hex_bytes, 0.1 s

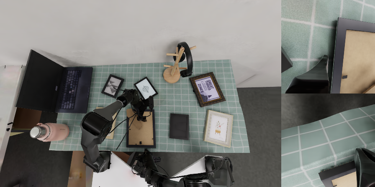R -52 879 -115, -21 90 39, -96 -27 12, 0. L -54 864 110, 26 90 -34, 2 -35 -94, 85. Camera 893, -9 96 27, 100 9 0

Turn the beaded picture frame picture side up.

7F37FD7FF800800800FFF80081A80B7EA7FA80027A
